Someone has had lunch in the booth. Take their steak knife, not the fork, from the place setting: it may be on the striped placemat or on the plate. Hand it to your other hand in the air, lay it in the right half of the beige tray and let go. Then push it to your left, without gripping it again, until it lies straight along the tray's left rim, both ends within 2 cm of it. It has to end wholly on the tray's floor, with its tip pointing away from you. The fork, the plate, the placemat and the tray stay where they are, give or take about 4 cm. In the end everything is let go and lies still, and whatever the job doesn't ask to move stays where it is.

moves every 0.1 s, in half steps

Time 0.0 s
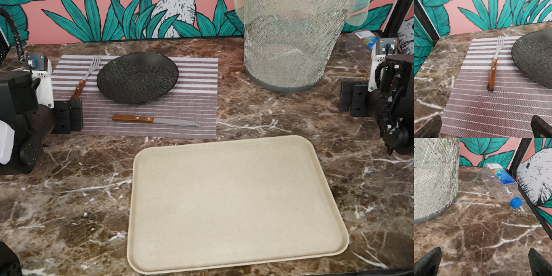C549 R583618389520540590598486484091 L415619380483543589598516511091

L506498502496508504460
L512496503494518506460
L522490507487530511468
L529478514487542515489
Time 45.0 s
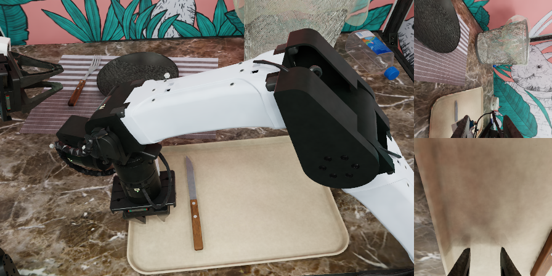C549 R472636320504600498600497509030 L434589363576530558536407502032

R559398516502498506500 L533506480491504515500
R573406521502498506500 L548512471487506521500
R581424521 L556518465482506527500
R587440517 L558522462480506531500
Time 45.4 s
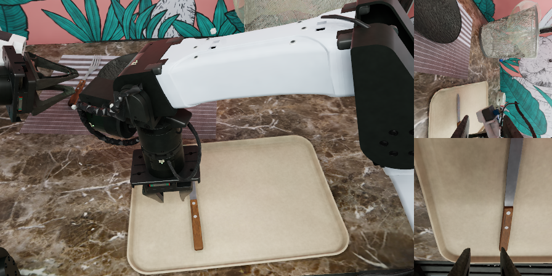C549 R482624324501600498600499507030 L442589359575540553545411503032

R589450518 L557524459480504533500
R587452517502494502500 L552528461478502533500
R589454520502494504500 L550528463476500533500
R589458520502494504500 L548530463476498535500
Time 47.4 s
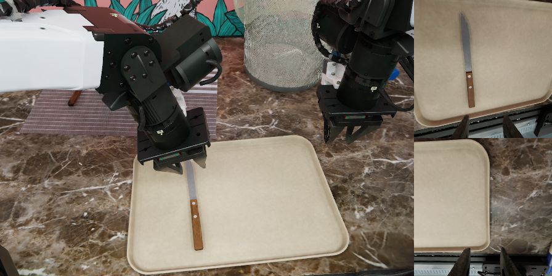C549 R552609342500600499600500503030 L491610329525596508596474511032

R556500501500486500500 L529540482490498537500
R534500494500486500500 L511526487494496528500
R519500491502488500500 L505520490497498524500
R509500491502490500500 L502518492497498522500
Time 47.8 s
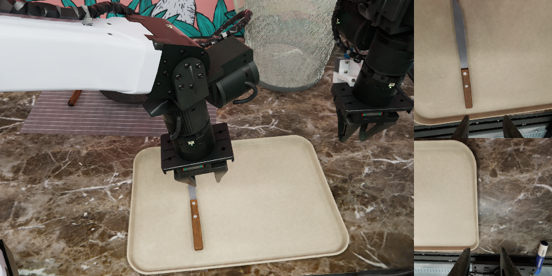C549 R557609343500600498600500507030 L496615327515599503598485511032

R507500490502494500500 L508522493497500524500
R506500492 L505524490497500522500
R506500492 L500518492497500522500
R504500494 L498514494497500520500
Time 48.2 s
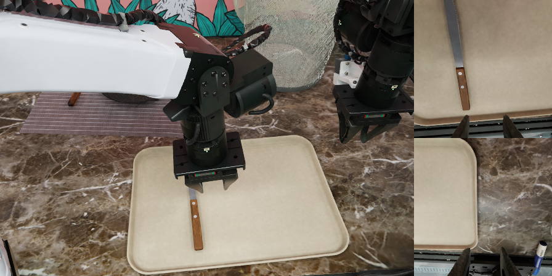C549 R558609342500600499600501509030 L499619326509600500599491509032

R504500498 L500512496497500518500
L498516494497500518500
L496516492497500520500
L494512494499500518500
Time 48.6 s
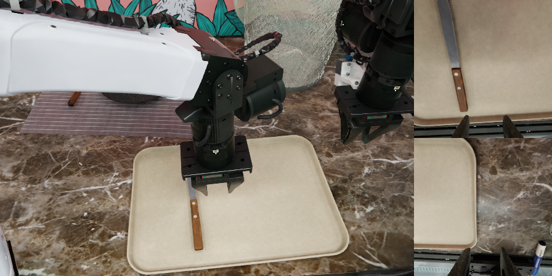C549 R558609342500600499600501509030 L500621326506600498599494509032

L490506495501500516500
L486502497501498514500
L486500497501498512500
L488500497501498512500
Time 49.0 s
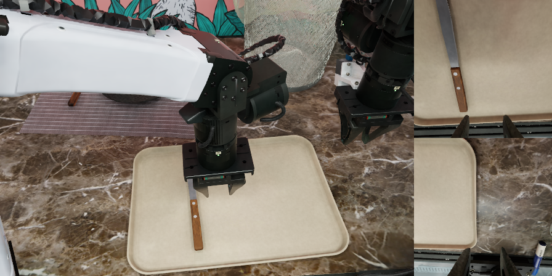C549 R558609342500600499600501509030 L500621325505600498600495509032

L488500497501498512500
L490502497501498510500
L490504497502500508500
L492504500
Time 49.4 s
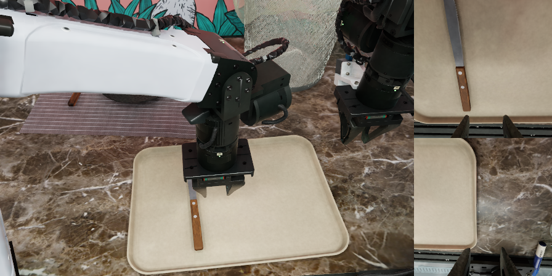C549 R558609342499600499600501509030 L499621325501600499600499509032

hold
hold
hold
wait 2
L504526498
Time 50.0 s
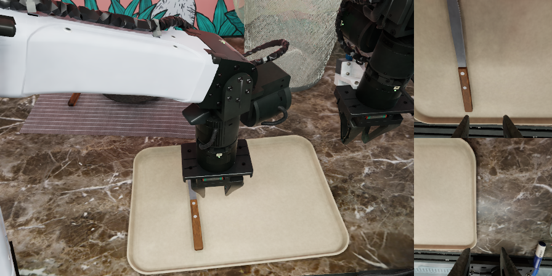C549 R558609342500600499600500509030 L499621325500600499600500509032

L506548496
L508562496
L504554496498498500500
L506544500
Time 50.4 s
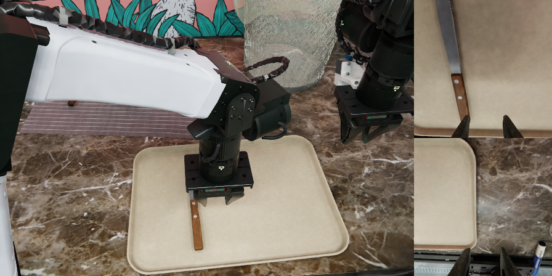C549 R558609342500600499600500509030 L499628325499600499600502509032

L506536500
L502538498
L498538496
L498534496
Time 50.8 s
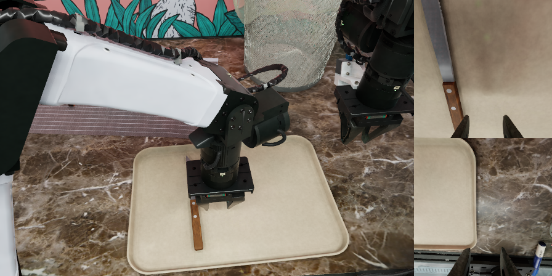C549 R558609342500600499600500509030 L500632325499600499600501510032

L498530496
L498528496
L498530496
L498528496
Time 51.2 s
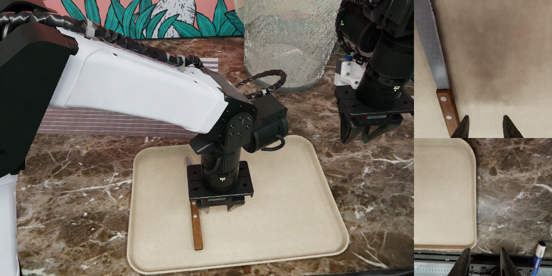C549 R558609342500600499600500509030 L500635325500600499600500510032

L496522496
L496516494
L494512494
L494510494
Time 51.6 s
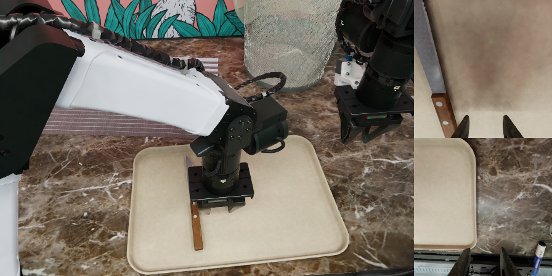C549 R558609342500600499600500509030 L501636325500600500600500510032

L492510494
L492510494
L494508494
L498504496
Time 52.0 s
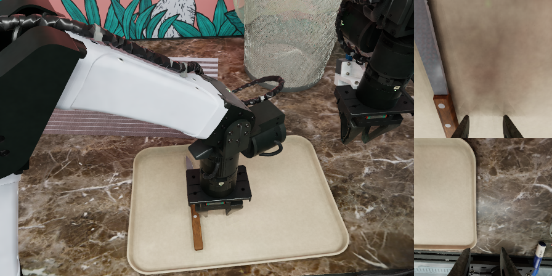C549 R558609342500600499600500509030 L500638325499600499600501510032

hold
hold
hold
hold
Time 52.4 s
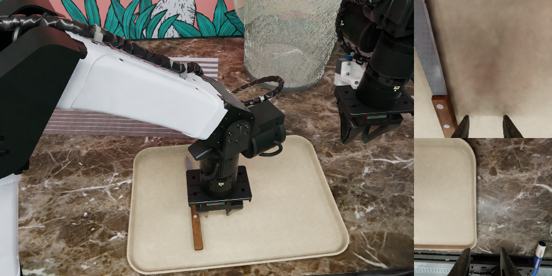C549 R558609342500600499600500509030 L500638325500600499600500510032

L488500497
L474500494
L448498495
L426494493502500498500
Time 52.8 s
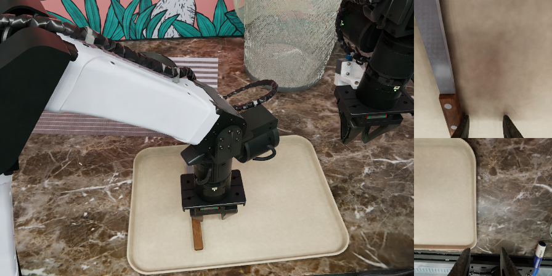C549 R558609342500600499600500509030 L496639323501600499599500510032

L410494494
L412494499
L442494504
L454494505502506498500
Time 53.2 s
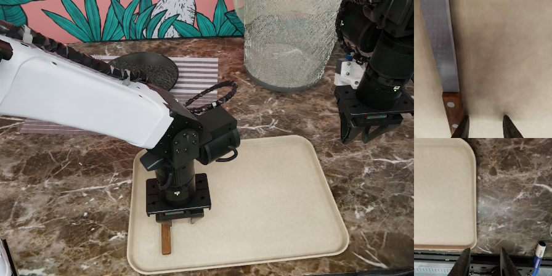C549 R558609342500600499600500509030 L483639321500600498599500512032

L460494506504506498500
L454494503502506498500
L456494503
L466494506
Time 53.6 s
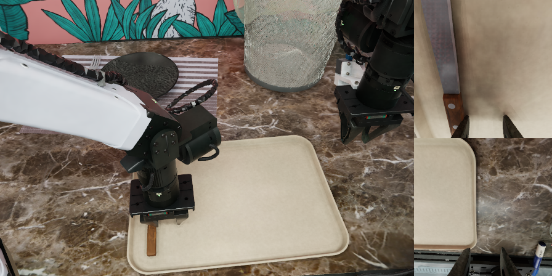C549 R558609342500600499600500509030 L477639321501600498599499512032

L472494504
L476494505
L476494505
L478494505
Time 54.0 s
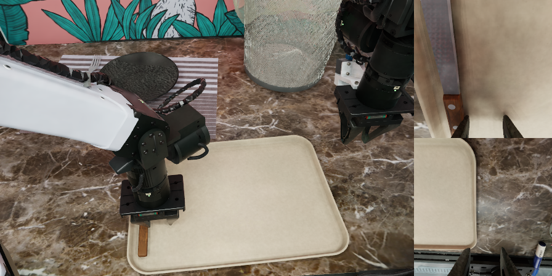C549 R558609342500600499600500509030 L474639321501600498599499511032

L478494505
L482494505
L488494505
L494494506
